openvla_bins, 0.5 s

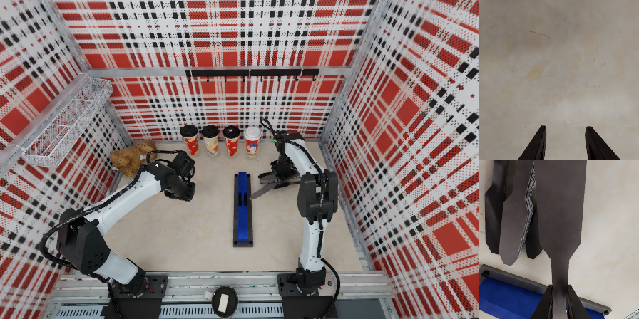R 184 94 922, 1 66 75, 49 65 -58, 14. L -215 145 834, 6 41 91, 98 13 -12, 38. Camera 883, -1 -64 -76

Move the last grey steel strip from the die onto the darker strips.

139 125 132 129 140 142 0 128 128 128 128 128 128 106
